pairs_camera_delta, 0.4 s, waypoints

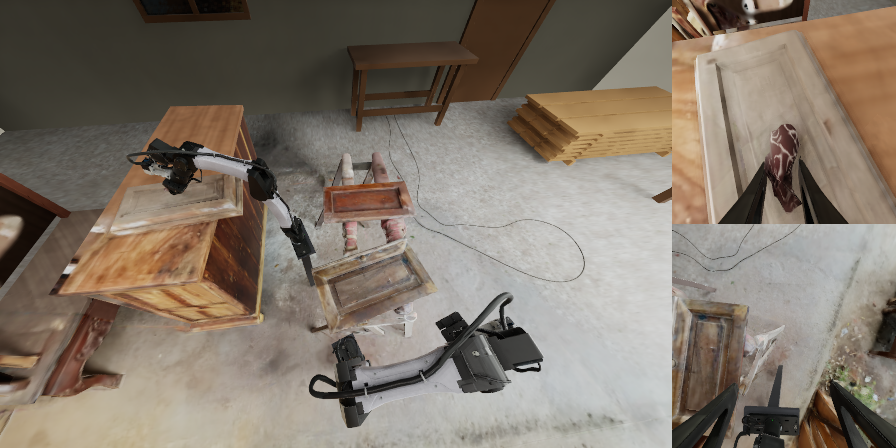R 337 310 542, 42 31 85, 45 75 -49, 92. L -657 -140 830, -68 38 62, 7 -82 57, 30. Camera 1667, 0 -56 -83

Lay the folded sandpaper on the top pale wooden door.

R: position x=+0 y=+0 z=+0 | L: position x=+0 y=+8 z=+16 rotation rx=+0.9 ry=+1.7 rz=+1.5 grip=+11
